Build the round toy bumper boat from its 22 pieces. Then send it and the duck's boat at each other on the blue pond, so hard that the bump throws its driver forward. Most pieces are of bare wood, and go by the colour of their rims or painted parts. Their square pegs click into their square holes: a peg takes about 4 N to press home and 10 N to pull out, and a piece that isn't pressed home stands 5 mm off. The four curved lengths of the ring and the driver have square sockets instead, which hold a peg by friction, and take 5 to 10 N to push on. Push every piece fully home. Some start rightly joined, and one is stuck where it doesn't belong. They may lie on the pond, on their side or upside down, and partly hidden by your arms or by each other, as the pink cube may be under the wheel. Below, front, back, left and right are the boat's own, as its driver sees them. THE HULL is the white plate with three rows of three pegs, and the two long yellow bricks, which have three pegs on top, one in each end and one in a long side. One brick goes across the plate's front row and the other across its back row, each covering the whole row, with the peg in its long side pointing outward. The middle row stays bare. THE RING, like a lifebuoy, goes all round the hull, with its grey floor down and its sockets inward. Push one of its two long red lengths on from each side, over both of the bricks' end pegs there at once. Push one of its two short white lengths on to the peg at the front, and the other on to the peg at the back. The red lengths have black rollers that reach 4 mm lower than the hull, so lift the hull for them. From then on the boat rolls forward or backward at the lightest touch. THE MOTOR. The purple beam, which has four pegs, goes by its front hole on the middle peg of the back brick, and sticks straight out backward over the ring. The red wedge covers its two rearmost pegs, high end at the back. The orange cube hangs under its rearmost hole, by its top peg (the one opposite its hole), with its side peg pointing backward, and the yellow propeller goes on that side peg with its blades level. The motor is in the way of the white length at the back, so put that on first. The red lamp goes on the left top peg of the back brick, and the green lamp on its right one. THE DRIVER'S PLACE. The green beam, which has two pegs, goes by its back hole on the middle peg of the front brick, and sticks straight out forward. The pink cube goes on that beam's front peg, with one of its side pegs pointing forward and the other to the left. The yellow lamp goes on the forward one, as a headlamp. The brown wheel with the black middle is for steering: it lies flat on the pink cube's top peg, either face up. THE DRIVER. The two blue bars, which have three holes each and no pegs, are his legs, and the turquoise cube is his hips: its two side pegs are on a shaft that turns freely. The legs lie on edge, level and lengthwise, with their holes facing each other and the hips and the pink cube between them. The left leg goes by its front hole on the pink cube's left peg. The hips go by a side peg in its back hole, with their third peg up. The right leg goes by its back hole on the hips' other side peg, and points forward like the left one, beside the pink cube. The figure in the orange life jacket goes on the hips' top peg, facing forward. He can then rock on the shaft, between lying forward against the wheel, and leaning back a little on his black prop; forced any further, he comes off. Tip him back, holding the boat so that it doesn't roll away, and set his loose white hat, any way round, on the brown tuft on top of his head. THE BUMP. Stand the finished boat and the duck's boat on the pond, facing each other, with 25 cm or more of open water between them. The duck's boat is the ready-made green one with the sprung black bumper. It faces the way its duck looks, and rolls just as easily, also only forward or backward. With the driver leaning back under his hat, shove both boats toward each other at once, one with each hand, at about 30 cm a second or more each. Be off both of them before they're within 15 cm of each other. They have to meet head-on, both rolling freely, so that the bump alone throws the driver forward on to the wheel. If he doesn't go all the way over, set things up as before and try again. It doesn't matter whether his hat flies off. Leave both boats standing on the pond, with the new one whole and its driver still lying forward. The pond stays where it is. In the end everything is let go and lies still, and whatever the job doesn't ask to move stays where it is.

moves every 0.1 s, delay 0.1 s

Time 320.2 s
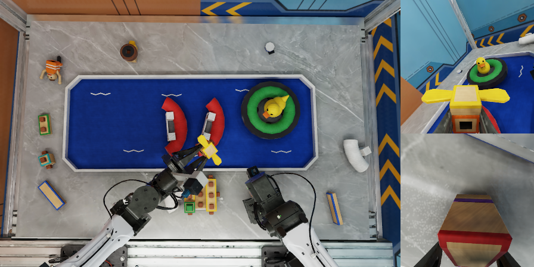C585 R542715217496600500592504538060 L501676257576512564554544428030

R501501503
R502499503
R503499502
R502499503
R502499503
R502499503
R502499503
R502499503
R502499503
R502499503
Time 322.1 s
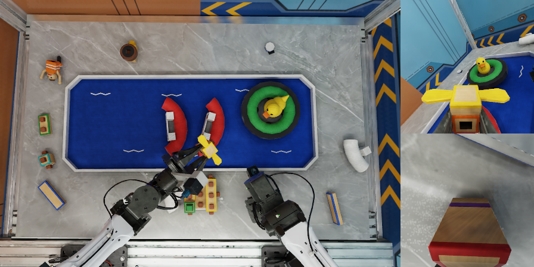C585 R542715218498600501592502538031 L501676257576511564554544428030

R501500500500500500470
R500500500500500500470
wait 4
R499489501500501501490 L499499501496502495490
R497478502501502502490 L499497501492504490490
R484467513505506510490 L500493499484509481490
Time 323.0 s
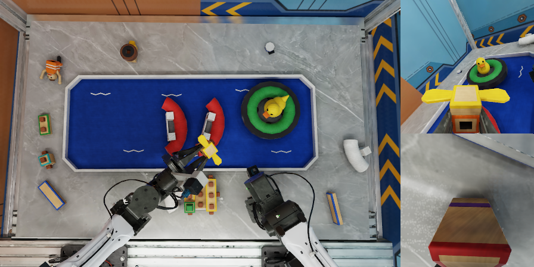C585 R542715218497600502593502538031 L501676257577511563554542427030

R472461523508509518490 L500488498478512474490
R459459529508513527490 L500482494472517469490
R448458532508514534490 L500479489467521466490
R442453535508513541490 L497477484463525466490
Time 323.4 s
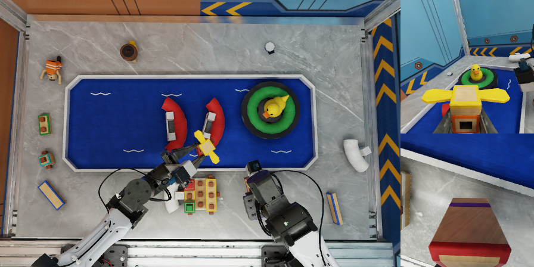C585 R533703226480597512594516529031 L500673258584504553553509416030

R437447539509512545490 L495479480460528468490
R436444538508509549490 L492482476458531472490
R436441536508506551490 L490485473456533475490
R440441532508501551490 L487489470454534481490
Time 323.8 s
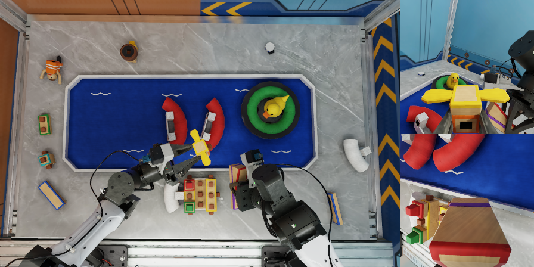C585 R519693234451584522587546519031 L497668255593495536533468411030

R445443528508497550490 L484492468453535485490
R454448519508493546490 L481496466454534491490
R460451512509490543490 L479500466456533496490
R469457504510486539490 L481503469462528501490
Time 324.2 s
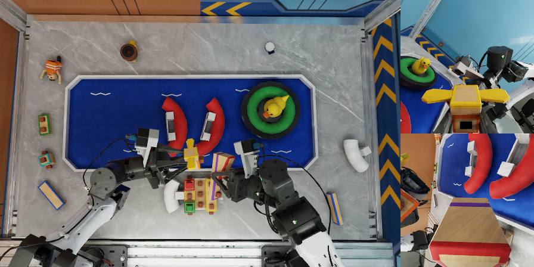C585 R506681241421555527561577520031 L491665248599489512501429429030

R476461498511484536490 L483505472467524503490
R484466491512483532490 L493507477475518504490
R489470484513482529490 L501509481481514504490
R495475477514481525490 L502507488488508503490
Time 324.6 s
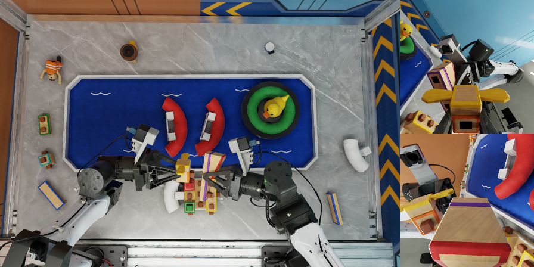C585 R500676240405525518530592527031 L486665241599491492489411455030

R499478474514481522490 L499503494494503502490
R498481471514482518490 L499502496497501501490
R496484469514483515490 L499502497497501501490
R490483479513488512490 L499502497497501501490
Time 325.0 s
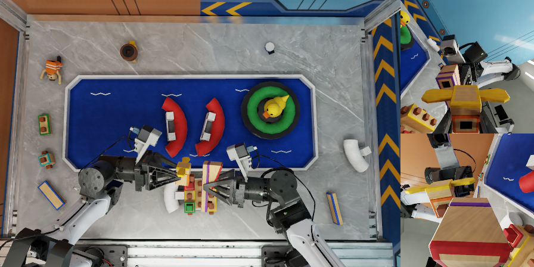C585 R500674233401509507511593534031 L486665240599492490488410458030

R485482490513493509490 L500501497
R489484495511495507490 L500501497
R496487498509497505490 L500501497
R500489502508499504490 L499501498
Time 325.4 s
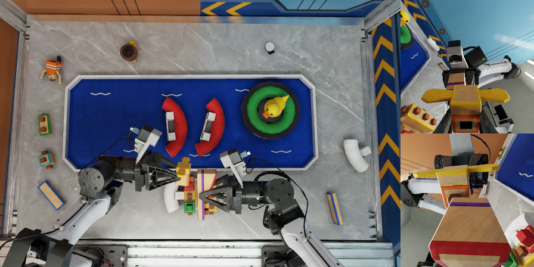C585 R497673229400504501504592539031 L486665240599492490488410459030

R500491501506499503490 L499501498
R500492501506499503490 L499501498
R500492501506499503490 L500501498
R500492501506499503490 L500501498
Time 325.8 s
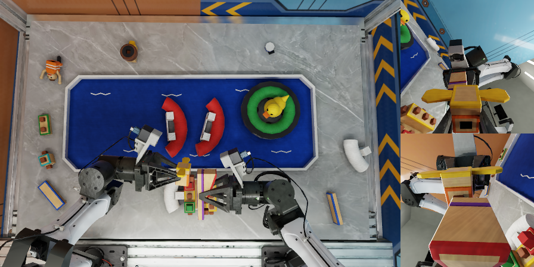C585 R496672229400503501503592540031 L486665240599492490488410459031

R500492501506499503490 L500501498
R500493501506499503490 L499501498
R500493501505499502490 L499501498
R500494500505499502490 L499501498
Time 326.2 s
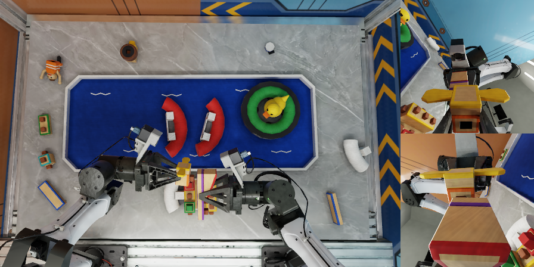C585 R496672229400503501503591541031 L486666240599492490489409460031

R500494500505499502490 L500500498
R500494501505499502490 L500500498
R500494501505499502490
R500494501505499502490 L499500498
R500494501505499502490 L499499498
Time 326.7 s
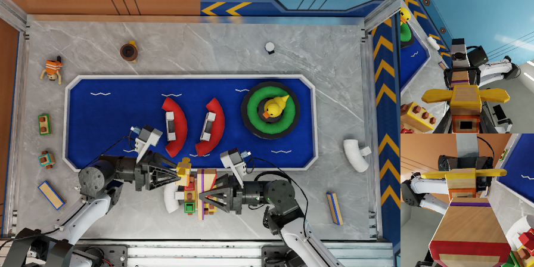C585 R496672229400503501503591541031 L486666240599492490489409461031

R500494501505499502490 L499499498
R500494500505499502490 L499499498
R499495500505498502490 L499500498
R499496500504499502490
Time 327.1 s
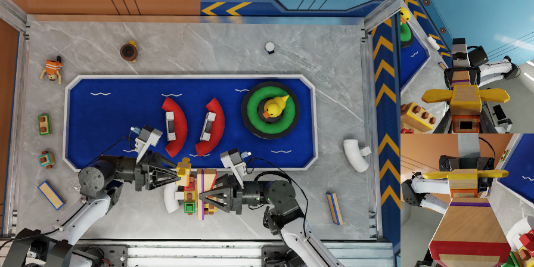C585 R496671229400502501502591542031 L486666240599492490489409461031

R499497500503499501490
R499497500
R500497500
R500497500
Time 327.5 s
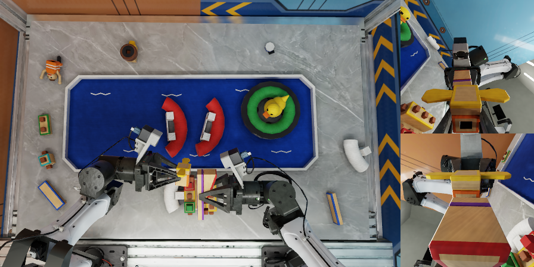C585 R496671229400501501501590543031 L486666240599492490489409461031

R500498500
R500498500
R500497500
R500497500 L500501500499499499490
R500497500 L500503501499498499490
R500497500 L502502501
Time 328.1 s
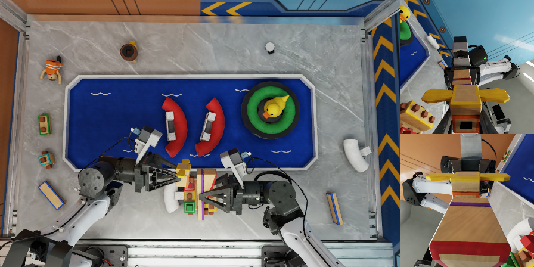C585 R496671229400501501501590543031 L486666239599492490489408462031

R499497500 L505501503
R499498500 L506499504501498499490
L506499504
L506498505
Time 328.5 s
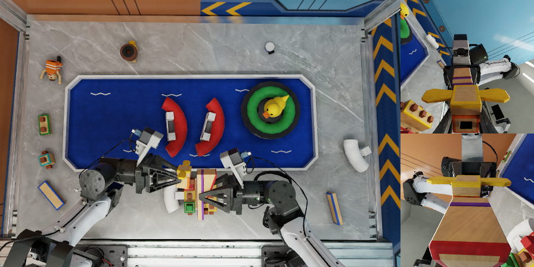C585 R496671229400501500501590544031 L487666238599492489489408462031

L506498506502498499490
L508497506502498499490
L508497506503498499490
R500499499 L506497509502497499490
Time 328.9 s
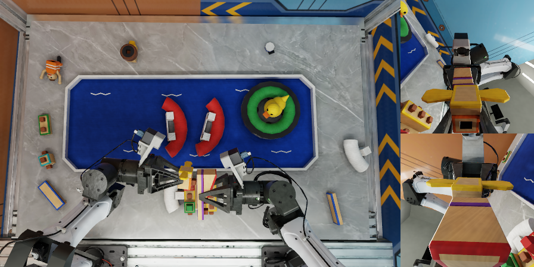C585 R496671229400501500501590544031 L488666238599492489489408463031

R500498498501499501490 L503498512502496499490
R500498498 L502499514501495499490
R500498498501498501490 L501499514501495499490
R499498497 L501500516500495499490
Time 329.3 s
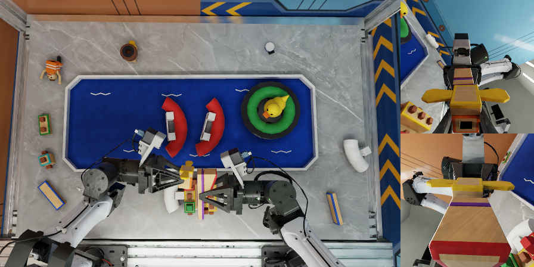C585 R496670230400501500501590544031 L488666238599492489489408462031

R499498495501497500490 L502501517500495499490
R499498494501496500490 L502501517500494499490
R498499493501496500490 L502503518500494499490
R498499491500495500490 L502504519499494499490
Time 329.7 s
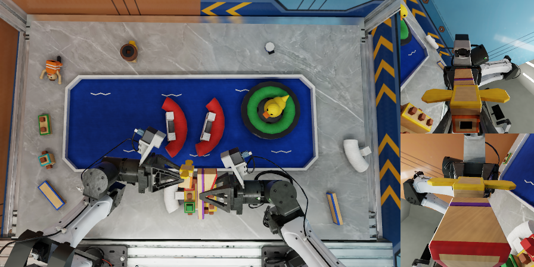C585 R496670230400500500501589546031 L488666239599492489488408462031

R498499490500494500490 L503504519499494499490
R498499490500495500490 L503503515499495499490
R498499491500495500490 L504502511500496499490
R498499491500495500490 L503502511500496499490
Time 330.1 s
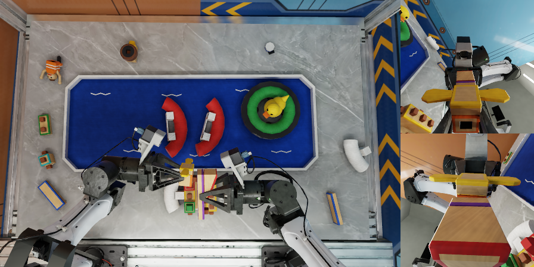C585 R497670229400501499500589546031 L488666240599492490489408462031

R498499491500495500490 L503502512500496499490
R498499491500495500490 L502502512500496499490
R498499491500495500490 L502502512500496499490
R498499491500495500490 L502502512500496499490
R498499491500496500490 L503502512500495499490
R498499492500496501490 L503502513499495499490
R498498493500497501490 L503502513499495499490
R498498493500497501490 L503502513499495499490
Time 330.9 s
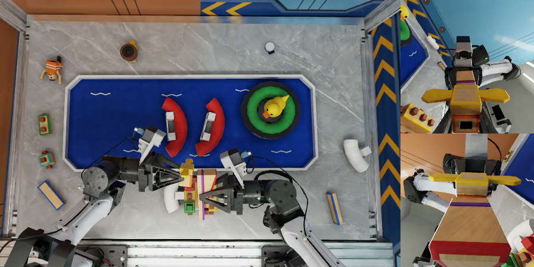C585 R496670229400501499500589546031 L488666240599492490488408462031

R498498493500497501490 L502501510500495499490
R498498493500496501490 L502501507500495499490
R498498493500497501490 L501501504500495500490
R498498493500497501490 L501500501501495500490
R498498493500497501490 L500500499501495500490
R499498495 L501500498500495500490
R499499497 L501500497500495500490
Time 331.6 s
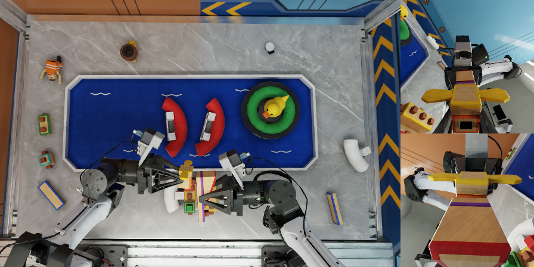C585 R496670227400501496498589545031 L488666238599492490489409460031

L501500496500495500490
L502500498500496500490
R500500502 L502501503500496500490
R501500504 L502501508500496500490
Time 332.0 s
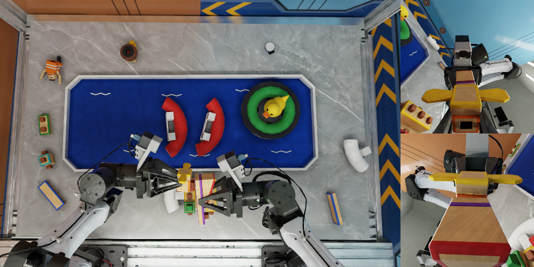C585 R496670226400500493497589546031 L487665236599492492490409460031

R501501503 L501501511499495500490
R501501503 L500501514499494500490
R501501503 L500501514499494500490
R501501503 L501501516499493500490
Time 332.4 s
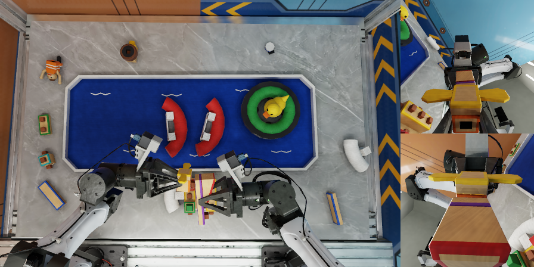C585 R496670226400500493497589545031 L487665236599492492490409460031

R501501503 L501500518499492500490
R501502503 L501500520499492500490
R501502501500501500490 L501500521499491500490
R501502501 L500500521499491499490
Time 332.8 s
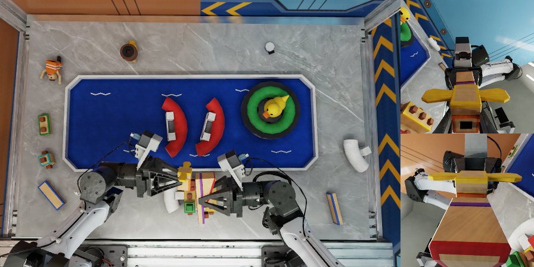C585 R496670227400500495498589545031 L488665238600493493490409459031

R502503499 L500501520499491499490
R502502499 L500500517499492499490
R502502499 L501500514499493499490
R502503499 L501500514499493499490
R501503499 L501500514499493499490
R502503499 L501500514499493499490
R502503499 L501500514499493499490
R502503498 L501500514499493499490
R501503498 L500500513499494499490
